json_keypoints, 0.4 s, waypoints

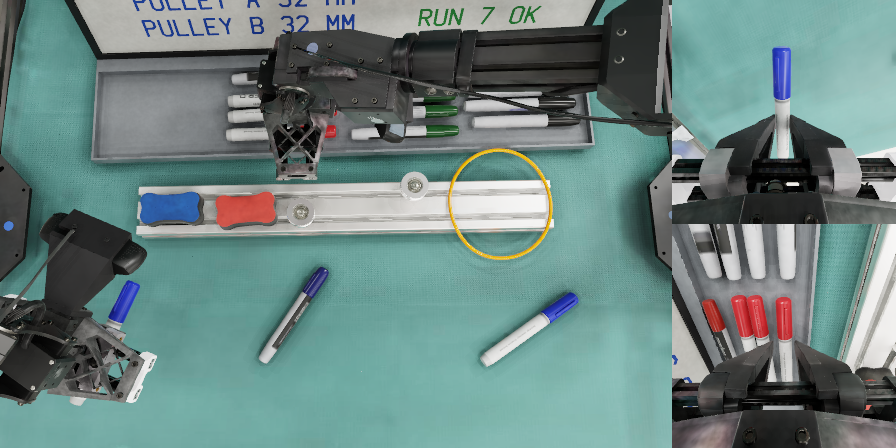R 119 55 36, 11 8 -99, -99 -2 -11, 23. L -142 254 81, 1 2 -100, -39 -92 -2, 13. Camera -130 1 681, 20 0 -98, 0 -100 -1
{"right": {"points": [105.8, 44.9, 154.9, 140.6, 55.4, 38.6, 97.9, 54.6, 33.7]}, "left": {"points": [-143.1, 252.2, 200.7, -148.9, 238.9, 80.4, -136.0, 269.5, 81.0]}}

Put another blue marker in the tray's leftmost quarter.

{"right": {"points": [102.8, 40.8, 188.6, 143.9, 53.4, 73.4, 90.6, 52.5, 66.8]}, "left": {"points": [-143.4, 251.9, 200.6, -145.7, 245.3, 80.3, -138.0, 263.7, 80.9]}}
